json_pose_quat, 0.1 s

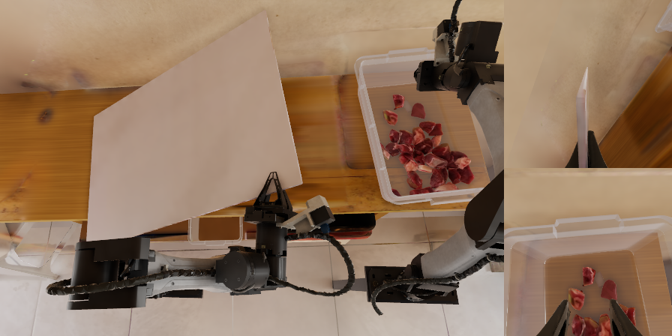R 487 -351 185, 62 1 -78, 1 -100 0, 39. L 185 22 286, 100 -5 7, 4 -46 -89, 3. Camera -6 22 872, 34 7 -94, 2 -100 -7
{"right": {"position": [0.487, -0.351, 0.185], "rotation": [0.001, -0.944, -0.006, -0.330], "gripper": 0.039}, "left": {"position": [0.185, 0.022, 0.286], "rotation": [0.365, -0.574, 0.367, -0.635], "gripper": 0.003}}

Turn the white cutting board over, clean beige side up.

{"right": {"position": [0.486, -0.350, 0.184]}, "left": {"position": [0.175, -0.036, 0.274], "rotation": [0.334, -0.508, 0.411, -0.679], "gripper": 0.000}}
